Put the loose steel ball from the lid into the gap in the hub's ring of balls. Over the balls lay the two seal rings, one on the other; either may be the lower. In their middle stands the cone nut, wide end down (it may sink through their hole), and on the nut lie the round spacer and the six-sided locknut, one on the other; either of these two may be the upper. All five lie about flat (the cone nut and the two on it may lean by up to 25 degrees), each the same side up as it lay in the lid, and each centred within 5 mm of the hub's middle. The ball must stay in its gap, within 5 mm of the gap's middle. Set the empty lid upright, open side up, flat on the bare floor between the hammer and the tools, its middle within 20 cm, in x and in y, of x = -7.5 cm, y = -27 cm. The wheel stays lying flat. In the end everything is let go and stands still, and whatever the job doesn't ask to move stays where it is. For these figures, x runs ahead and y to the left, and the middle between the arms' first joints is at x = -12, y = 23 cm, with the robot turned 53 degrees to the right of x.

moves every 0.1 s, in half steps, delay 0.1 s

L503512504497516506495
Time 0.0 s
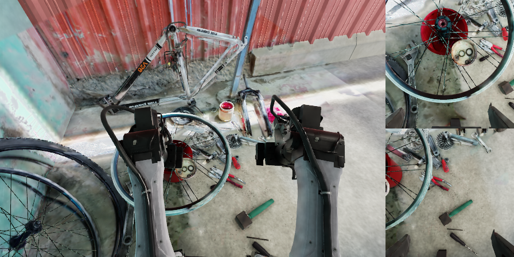C547 R563631337502587549600499496092 L474630336502588548600500498092

L507524507496530514495
L509536511494542519490
L512538514493550521490
L512536514495552522490
L512536514495554524490
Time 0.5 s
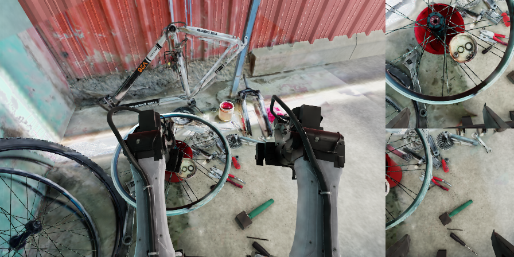C547 R563631337502587549600499496092 L476636338504590544597508475076

L514536514495554524490
L514538514495554524490
L512538514493554523490
L510538513493554523490
L510536513495556524490
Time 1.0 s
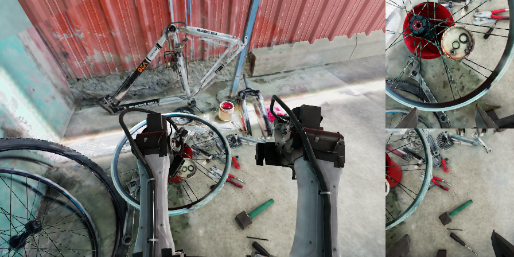C547 R563631337502587549600499496092 L478644340504592538581519445057

L513538512495556524490
L513536512495556524490
L513538512493554523490
L510536513493554523490
L511536511493554523490
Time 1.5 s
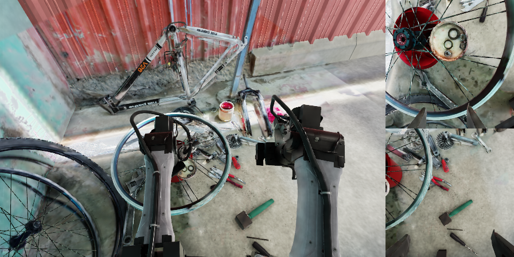C547 R563631337502587549600499496092 L481651342503595532555525420039

L510540513495554524490
L510544513495554522490
L512552514493554521492
L516560514491554523500
L516564514491554523500
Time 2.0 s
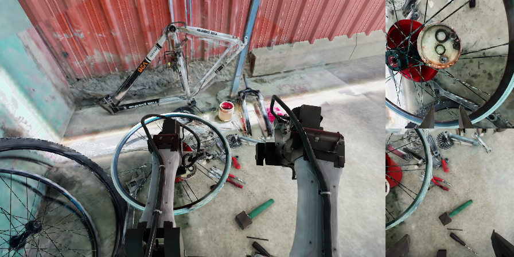C547 R563631337502587549600499496092 L483661345500596528522527406024

L516566514491554523500
L513562512493552523500
L513556510493548521500
L509542505494538517500
L505536505493530511500
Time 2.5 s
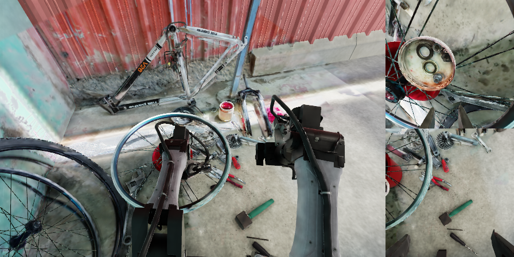C547 R563631337502587549600499496092 L486673348495597524489524403024

L505532507493522509500
L505530505493518507500
L506526503495514505500
L504522502496510503500
L504522502494506503500
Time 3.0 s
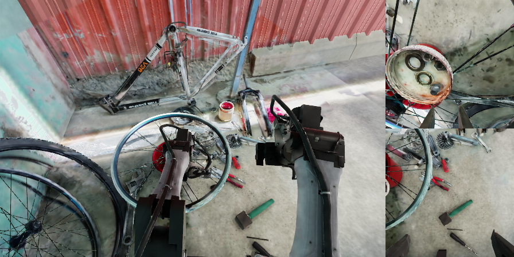C547 R563631337502587549600499496092 L486678349493597522479520404024

L504524502494504501500
L503524504494504501500
L504516502
L504510501
L504504502
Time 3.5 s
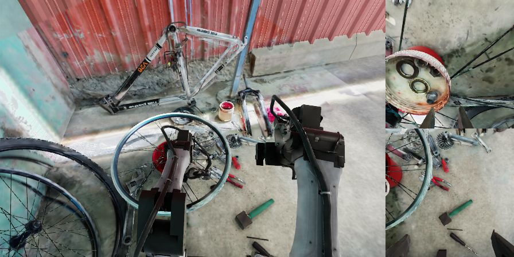C547 R563631337502587549600499496092 L486681349493598518477516404024

L504504502
L504504502
L504504502
L504504502
L504502501
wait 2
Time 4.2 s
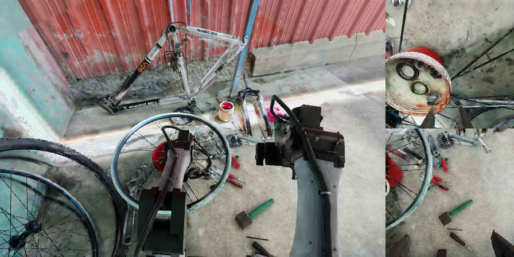C547 R563631337502587549600499496092 L487681349493598518476515404024

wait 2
L504508499496502501500
L508516497494506503500
L508514497494506503500
L502512498496504503500
L498512500496500503500
L496514501
L496516501496500501500
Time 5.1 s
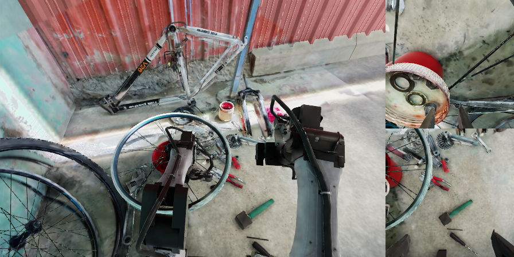C547 R563631337502587549600499496092 L488685349492599514473511404024

L496514503496500501500
L496514501494500501500
L496510501
L496502503
L496496503
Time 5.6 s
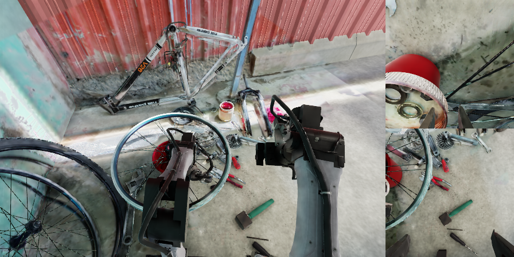C547 R563631337502587549600499496092 L488688349491599511473508404024

L496494503
L496494503
L498494504
L498494504
L499494504
L499496504
L499494506
L499496504
L499496504
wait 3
L500498502500500500495
L500498502500500500495
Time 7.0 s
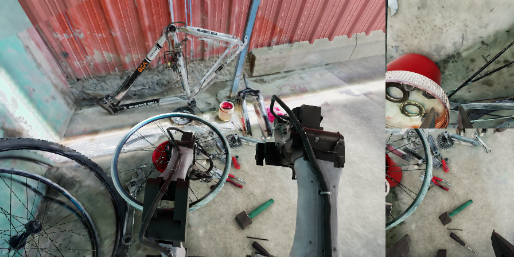C547 R563631337502587549600499496092 L488687349491599511473509404022

L500500502500500500490
L500502498500500500490
L500502498500500500492
L500502498498500500494
L501502496498500500495
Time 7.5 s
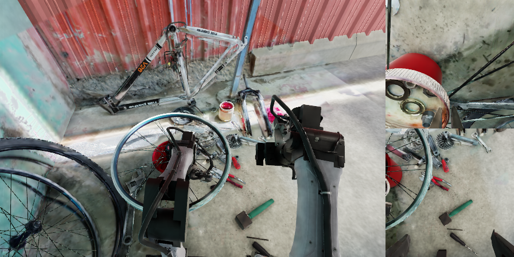C547 R563631337502587549600499496092 L488687350491599512473509404005

L500502498500500500495
L500502498500500500495
hold
L501502496498500500505
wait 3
L504492499495488493500
L508480497489476489500
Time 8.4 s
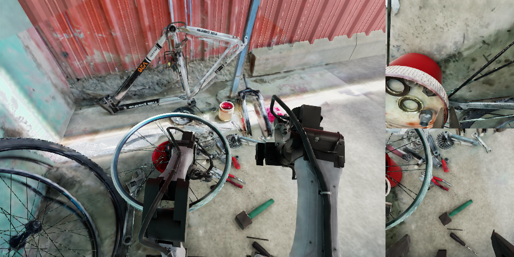C547 R563631337502587549600499496092 L488687349491599510473507404005

L514476504488466482500
L517476512493458479500
L516476514493456477500
L519478512491454475500
L518478514491454475500
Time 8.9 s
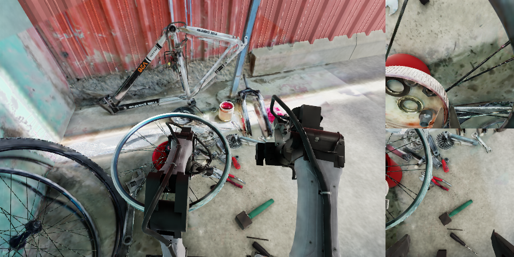C547 R563631337502587549600499496092 L490683348499600497493497400005

L518478514491454475500
L518478514491454475500
L518478516491454475500
L518478516491454475500
L518478516491456475500
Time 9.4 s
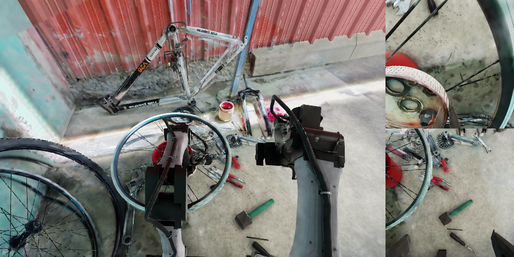C547 R563631337502587549600499496092 L492680349513599490517488402005

L510474513490468468500
L502470512489478460500
L498470516489488456500
L497470520494496453500
L510484517503500474500
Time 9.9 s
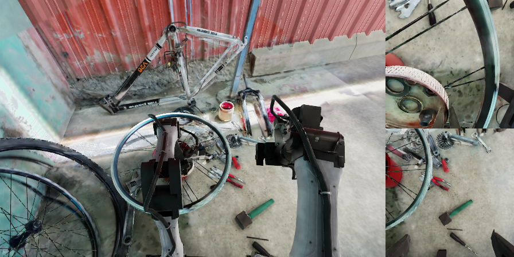C547 R563631337502587549600499496092 L490676349534592481528471409005

L518494516513502496500
L521500511515500510500
L520502499512500516500
L517502492512498520500
L513502492511496524500
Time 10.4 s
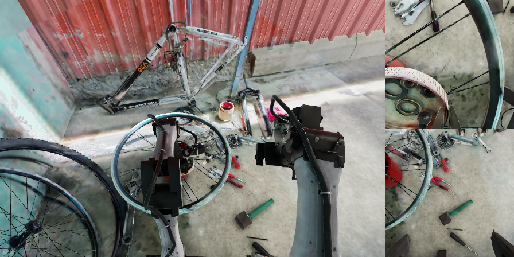C547 R563631337502587549600499496092 L491678352531594486527477406005

L509498491508496519500
L505492493505494511500
L503488494505494505500
L503488494506494503500
L503488494506496503500
